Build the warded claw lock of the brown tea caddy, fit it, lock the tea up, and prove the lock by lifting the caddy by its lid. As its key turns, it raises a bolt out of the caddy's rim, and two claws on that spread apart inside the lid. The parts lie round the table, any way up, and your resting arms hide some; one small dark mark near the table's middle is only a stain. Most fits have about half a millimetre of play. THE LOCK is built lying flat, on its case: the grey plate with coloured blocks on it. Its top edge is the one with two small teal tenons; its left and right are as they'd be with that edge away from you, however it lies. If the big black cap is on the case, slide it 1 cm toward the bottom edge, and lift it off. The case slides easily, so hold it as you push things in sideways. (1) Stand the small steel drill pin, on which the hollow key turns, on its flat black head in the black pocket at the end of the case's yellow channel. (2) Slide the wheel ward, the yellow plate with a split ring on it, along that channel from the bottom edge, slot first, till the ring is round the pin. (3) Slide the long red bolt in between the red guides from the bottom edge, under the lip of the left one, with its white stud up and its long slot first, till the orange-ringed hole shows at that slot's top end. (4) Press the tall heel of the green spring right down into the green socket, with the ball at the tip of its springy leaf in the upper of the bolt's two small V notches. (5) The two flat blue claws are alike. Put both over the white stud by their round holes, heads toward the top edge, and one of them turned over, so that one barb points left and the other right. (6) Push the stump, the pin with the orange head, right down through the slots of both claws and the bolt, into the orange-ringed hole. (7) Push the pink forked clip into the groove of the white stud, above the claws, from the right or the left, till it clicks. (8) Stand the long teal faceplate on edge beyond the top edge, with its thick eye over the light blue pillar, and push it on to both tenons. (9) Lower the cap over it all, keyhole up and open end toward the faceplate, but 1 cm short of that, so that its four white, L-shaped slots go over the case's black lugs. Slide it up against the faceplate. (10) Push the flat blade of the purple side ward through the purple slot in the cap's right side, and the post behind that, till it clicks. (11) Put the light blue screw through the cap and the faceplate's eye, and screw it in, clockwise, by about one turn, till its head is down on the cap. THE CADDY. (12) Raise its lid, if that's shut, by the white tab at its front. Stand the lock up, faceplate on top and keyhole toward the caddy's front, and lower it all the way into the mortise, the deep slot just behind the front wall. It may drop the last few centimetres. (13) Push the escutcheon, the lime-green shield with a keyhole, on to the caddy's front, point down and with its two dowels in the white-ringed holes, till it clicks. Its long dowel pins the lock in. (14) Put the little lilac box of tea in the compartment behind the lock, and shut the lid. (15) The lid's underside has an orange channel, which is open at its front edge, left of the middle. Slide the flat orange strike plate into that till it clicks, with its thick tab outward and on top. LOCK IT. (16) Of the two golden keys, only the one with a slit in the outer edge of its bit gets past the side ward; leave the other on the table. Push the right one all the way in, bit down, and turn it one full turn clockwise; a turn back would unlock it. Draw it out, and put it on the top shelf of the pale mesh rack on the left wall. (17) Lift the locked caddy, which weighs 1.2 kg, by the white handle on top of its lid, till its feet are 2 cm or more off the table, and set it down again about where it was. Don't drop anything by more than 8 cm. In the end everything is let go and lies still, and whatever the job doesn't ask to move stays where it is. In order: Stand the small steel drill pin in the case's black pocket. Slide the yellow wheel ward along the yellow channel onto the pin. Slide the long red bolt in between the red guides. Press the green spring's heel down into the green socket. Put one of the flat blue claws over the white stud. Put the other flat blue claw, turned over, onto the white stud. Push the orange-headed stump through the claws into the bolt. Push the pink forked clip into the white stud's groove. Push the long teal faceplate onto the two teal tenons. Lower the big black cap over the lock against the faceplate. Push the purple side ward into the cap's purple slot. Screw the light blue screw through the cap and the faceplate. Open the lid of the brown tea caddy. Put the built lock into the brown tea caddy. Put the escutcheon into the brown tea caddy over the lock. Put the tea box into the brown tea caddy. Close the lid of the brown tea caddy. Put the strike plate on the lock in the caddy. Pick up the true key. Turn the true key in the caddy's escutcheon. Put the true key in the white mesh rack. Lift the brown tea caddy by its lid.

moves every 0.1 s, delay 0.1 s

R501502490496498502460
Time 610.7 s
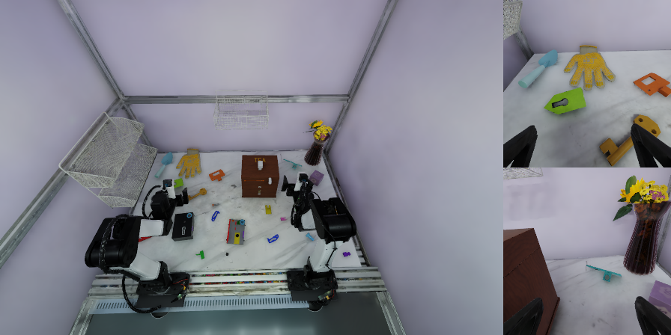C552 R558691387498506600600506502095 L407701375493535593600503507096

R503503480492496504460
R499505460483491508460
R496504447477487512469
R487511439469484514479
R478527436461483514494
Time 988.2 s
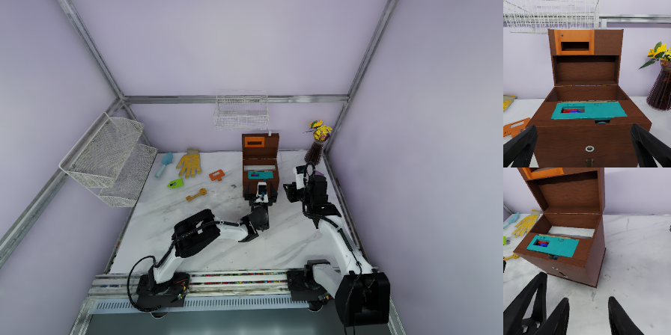C552 R545676364463553576593519531039 L513677367499494600600499501095

L477503478499499507500
L463498471499499511500
L449494478498498519500
L443492490497498525500
L441497500494498531462
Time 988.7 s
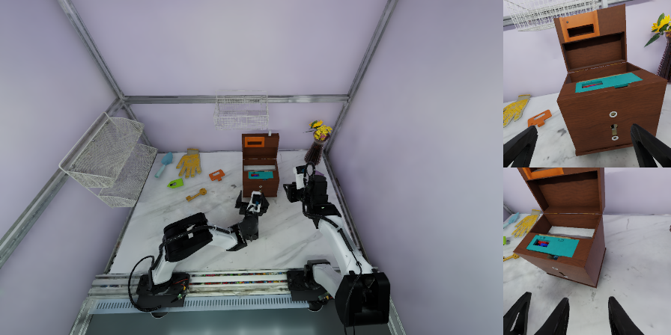C552 R545676364463553576593519531039 L501683359501499600598519499095

L438506506491499535462
L439513509487501538480
L440518509484503539500
L440521512480505538500
L438524513477506537500
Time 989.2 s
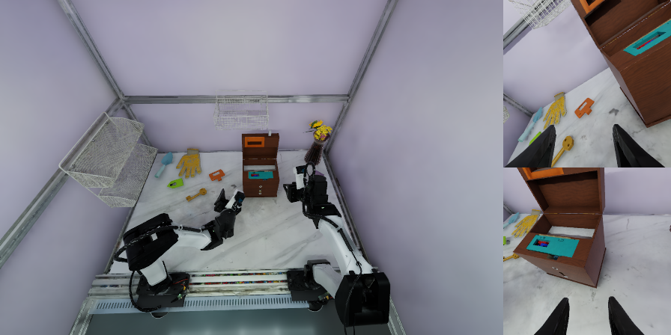C552 R545676364463553576593519531039 L472685361496515599579561494058

L435528516473509536500
L433532518469511534500
L433535520466513530500
L436536522464515526500
L442530527465518519500
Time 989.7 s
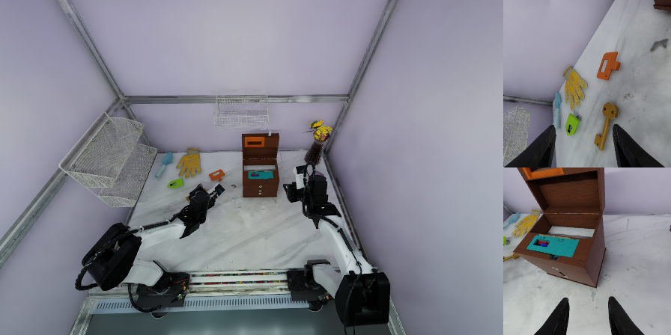C552 R545676364463553576593519531039 L443694370488543589554579469058

L445524530467519513500
L447526533468520508500
L448531533467521504500
L453529532471520499500
L458525531475518495500
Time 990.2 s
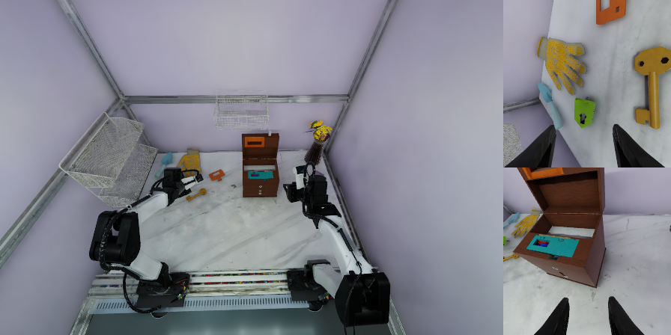C552 R545676364463553576593519531039 L413701386490573568538566435058

L474519520481515494500
L486515512485513494500
L499511501490510495500
L504507498494507496500
L505505497496504497500
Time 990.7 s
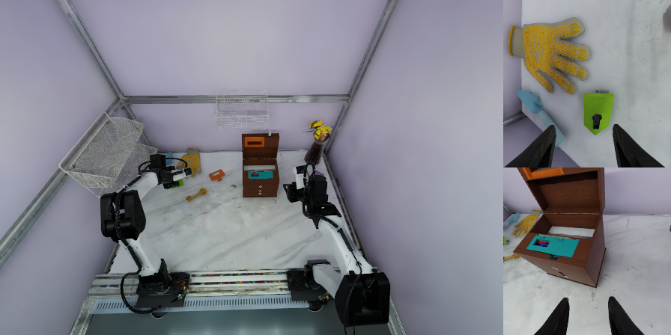C552 R545676364463553576593519531039 L402707394502585553531550419058

L502503500498502498500
L501502501
L500502502
L500501503
L499501503
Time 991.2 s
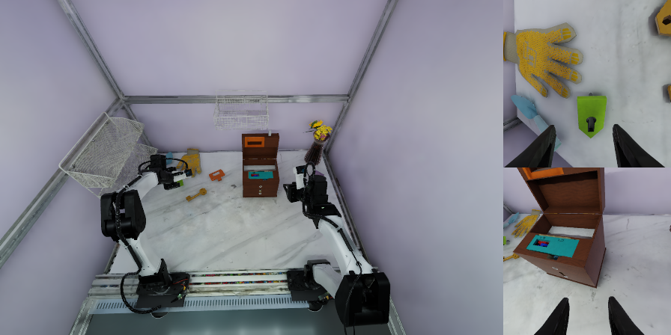C552 R545676364463553576593519531039 L403707393504586551530548418058

hold
hold
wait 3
L500510503
L499518505500500499500
L499518505
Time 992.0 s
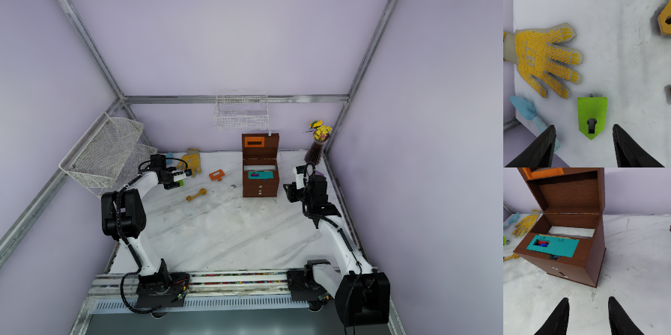C552 R545676364463553576593519531039 L403710394505586551530547417058

L499518506
L500515506502501500500
L500516506
L500515503
L501514502
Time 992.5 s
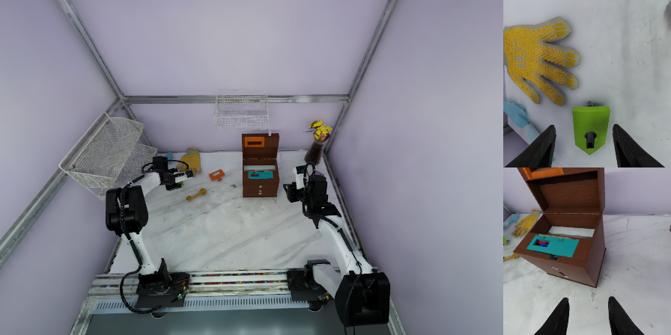C552 R545676364463553576593519531039 L402715396506586551530547417058

L502513501
L502513501
L503515500
L503515500
L504514499
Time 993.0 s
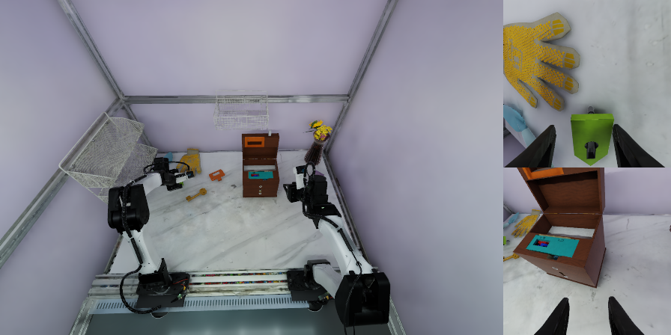C552 R545676364463553576593519531039 L402718398506586551530548417058

L504511499
L504509498
L504507497500501500493
L504507497500501499493
L504507496500501500486
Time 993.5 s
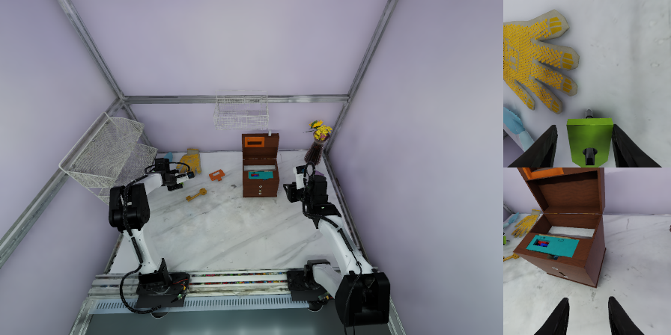C552 R545676364463553576593519531039 L402719398506585552530548418053

L504507497500501500486
L503505497500500500486
L502505496499500500486
L501505495498500500493
L501505495498500500493
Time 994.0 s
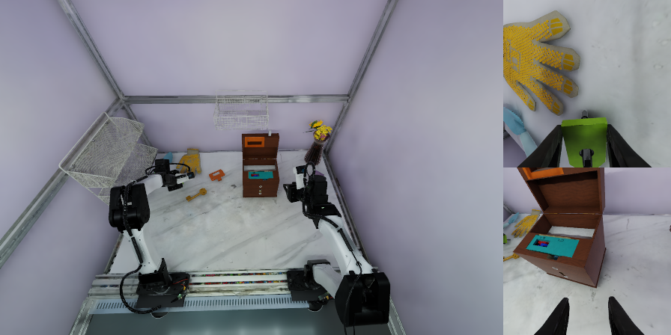C552 R545676364463553576593519531039 L402720399506584554530550419044

L501505494497500500493
L501505494
L502505494
L502505494
L501505494
L501505495
L501504496
L501504496
L501504496
L501504496
L501504496
L501503496
L501499496
L502494496
L503488496
L505482496
L504482497
L502483499
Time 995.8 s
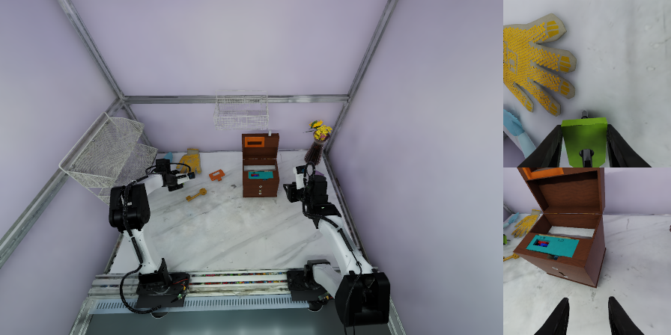C552 R545676364463553576593519531039 L403720398506586551529548417044

L499483502
L498483504503499500490
L498483505503499500490
L498483505503499500490
L498483506504499500490
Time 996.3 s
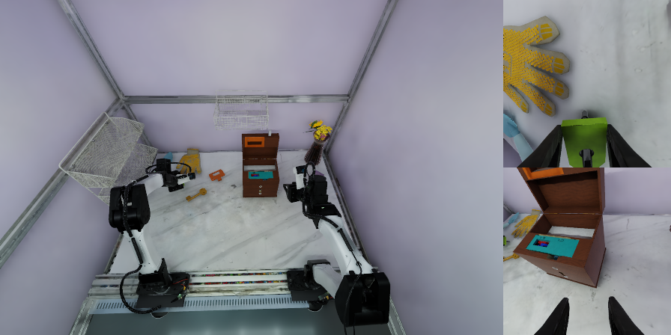C552 R545676364463553576593519531039 L404720396507587549530545416044

L497484508505499501490
L497484511506500501490
L497485512507500501490
L497485513507500501490
L498487512507500501490
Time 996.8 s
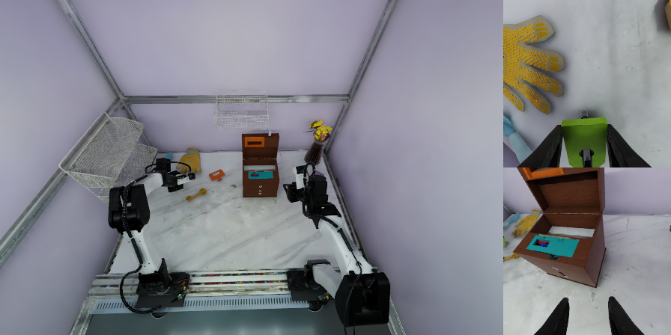C552 R545676364463553576593519531039 L404718395507588547530543415044

L498490510506500501490
L499494507504500501490
L499498504
hold
hold
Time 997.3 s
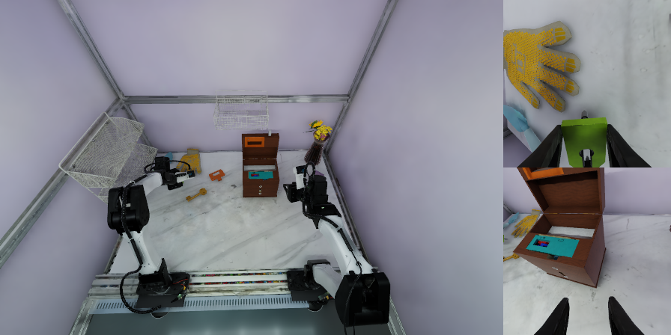C552 R545676364463553576593519531039 L404716397506585552530548417044

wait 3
L500505499
L500508499
L500511499
L500514498
L501517496
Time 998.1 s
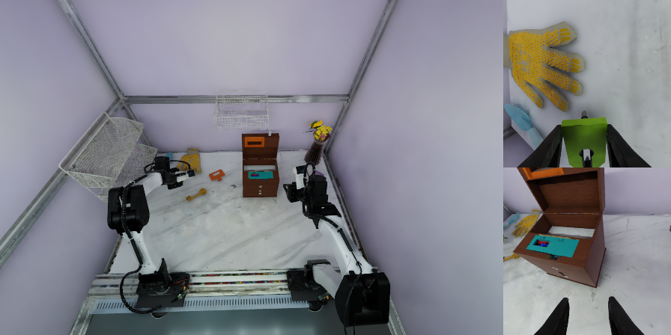C552 R545676364463553576593519531039 L403715399505584554530550419044

L501522495497500499490
L501523493496500499490
L501524491495500499490
L502524490494501499490
L502524490494501499514
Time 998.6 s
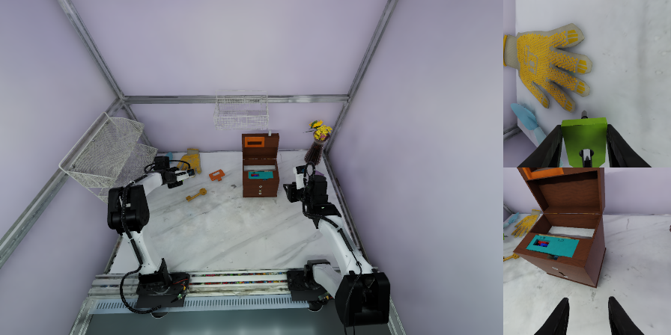C552 R545676364463553576593519531039 L403714400505583556530552420044

L502522491494501499513
L502516493496501499509
L502508496
L502502498
hold
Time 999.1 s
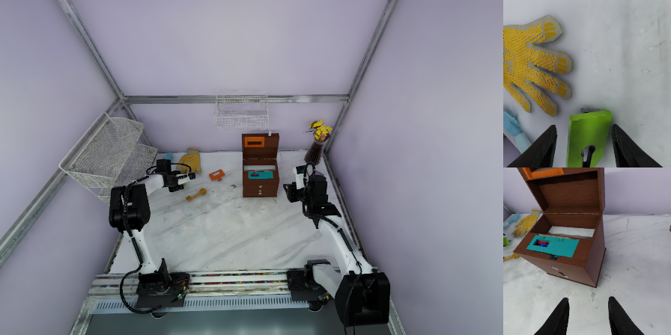C552 R545676364463553576593519531039 L404720397506585552530548417056

hold
hold
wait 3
L501496495
L502492490
L501490486
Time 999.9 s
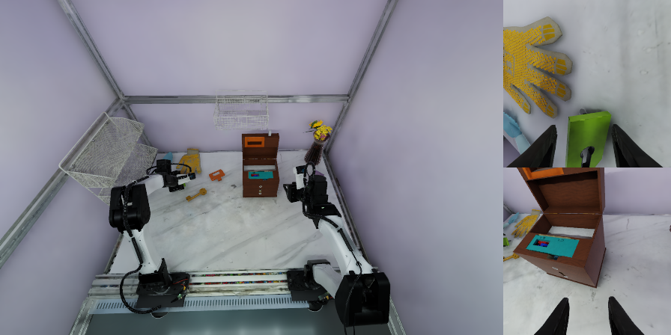C552 R545676364463553576593519531039 L404721397507586551530547417056

L499484486
L497486488502499501493
L495492490503499501493
L493496496503499501490
L493498500502499500493
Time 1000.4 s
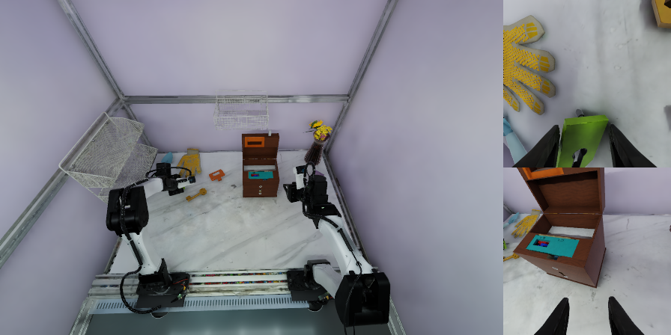C552 R545676364463553576593519531039 L405721392507586551529548417047

L492499501
L492500502
L492500504
L492499506
L491499507
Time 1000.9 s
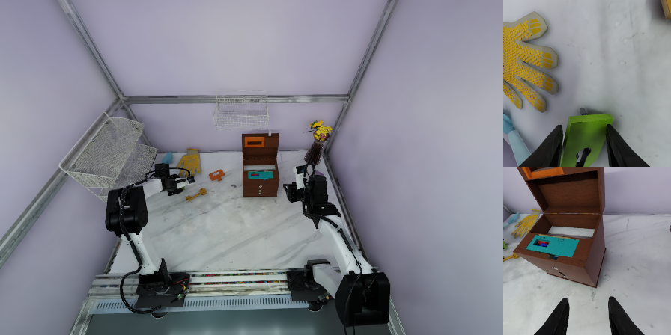C552 R545676364463553576593519531039 L403721393507585552529548417043

L491499507
L492499505
L494498503
L495494499
L495490497
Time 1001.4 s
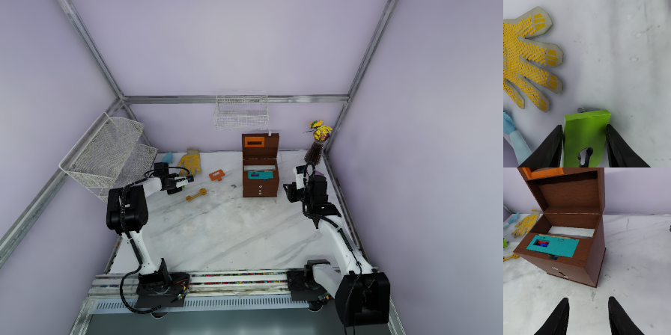C552 R545676364463553576593519531039 L402722394507585552529548418043

L499487500499499501515
L503484504500498501515
L504481508501498502508
L503480511502497502500
L502482509502497502500
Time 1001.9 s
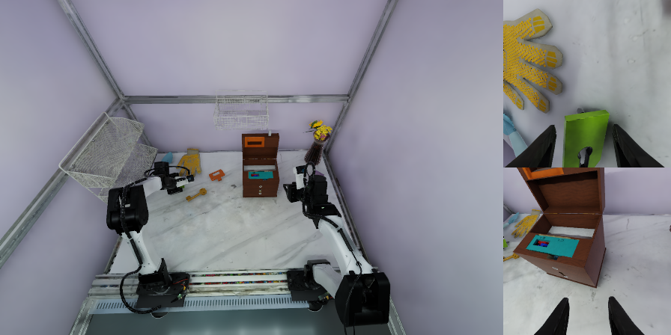C552 R545676364463553576593519531039 L403720395507585551529548417057

L498486505501497501500
L496489503500497501500
L496489503500497501500
L496489504501497501500
L496490503501497502500
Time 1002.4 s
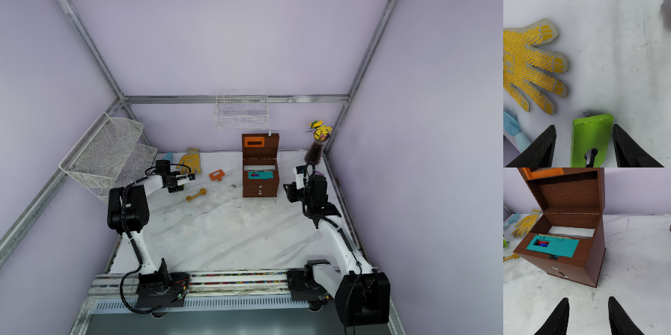C552 R545676364463553576593519531039 L404719396507586551529547417057

L496492502
L497493502
L499493502
L500494502
L501495501
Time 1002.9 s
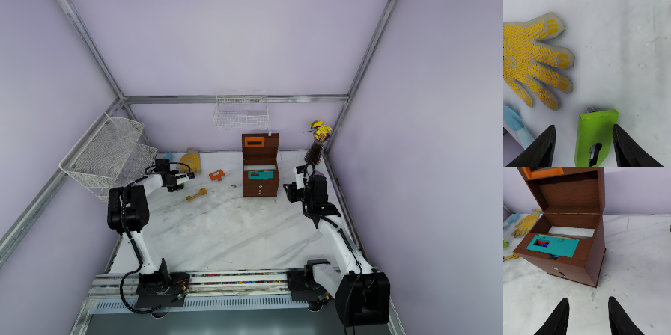C552 R545676364463553576593519531039 L403718396504586551531548418057

L501496500
L501496500
L501496500
L501498500
hold
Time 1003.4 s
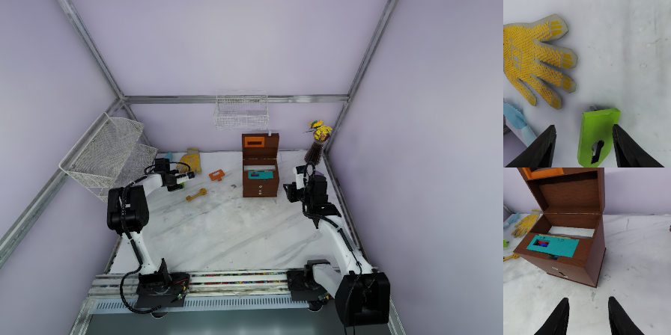C552 R545676364463553576593519531039 L403717396504585552531548418057

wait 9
L496499502499499501500
L491496505499498503500
L487493508498498504500
L485492511498497505500
L488497508498498505500
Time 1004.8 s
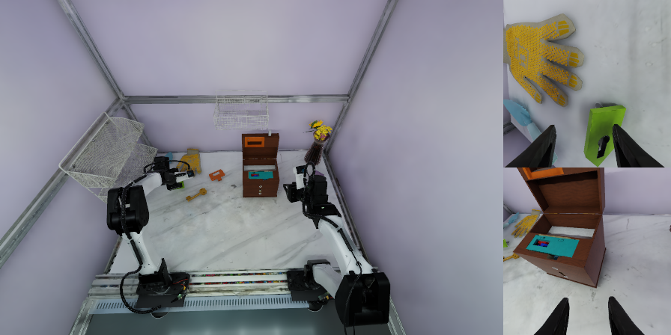C552 R545676364463553576593519531039 L401712399501584554530551419057

L490509504496498503500
L492518502494499502500
L492518504495499502500
L491516506496499501500
L491513505496499501500
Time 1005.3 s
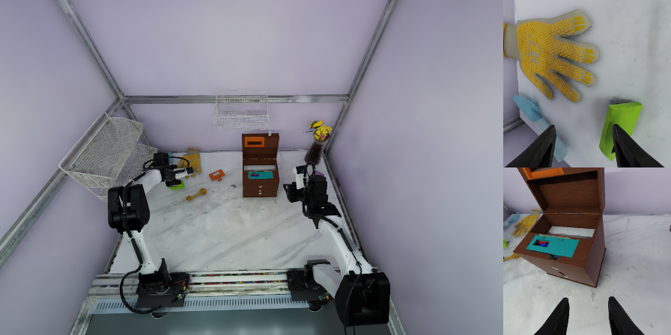C552 R545676364463553576593519531039 L400712401499585553530551419057

L490511506497500501500
L489511506497500501500
L488511505497500501500
L490512503496499500500
L493513501496500500500
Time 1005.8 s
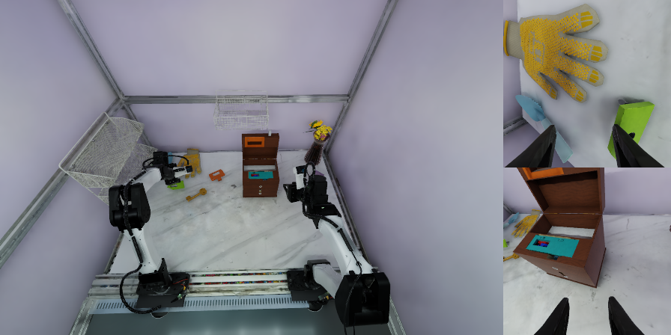C552 R545676364463553576593519531039 L398712403498585553530551420057

L494513500496500500500
L495514499496500500500
L495513500497500500500
L495513500497500500500
L495512500
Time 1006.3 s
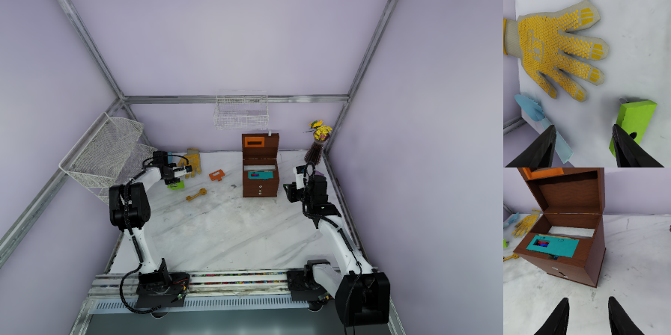C552 R545676364463553576593519531039 L398713404498585552530550419057

L497507500
L499504499
hold
hold
hold
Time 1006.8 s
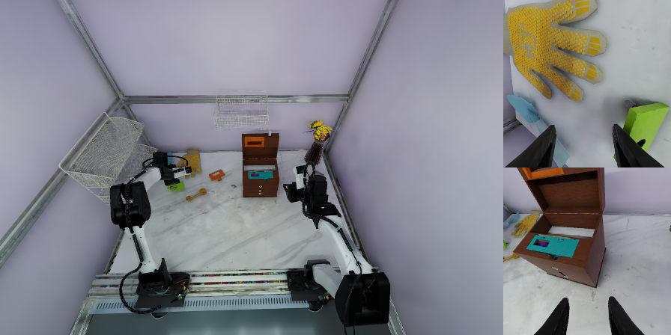C552 R545676364463553576593519531039 L396715404498586551530549418057

L501494499
L501488499
L501483500
L501478501
L502479497501499501500
L504481492
